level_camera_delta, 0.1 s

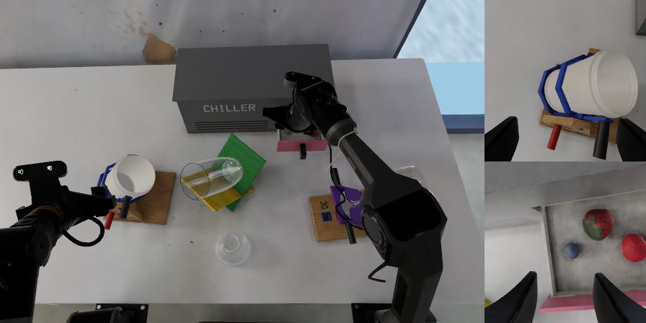R 94 707 448, -10 93 35, 97 16 -15, 42. L -338 598 229, -11 77 63, 99 4 13, 76. Camera 852, -4 90 44, 100 4 0

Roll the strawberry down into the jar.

R533514529509484481499 L500500500500500500499
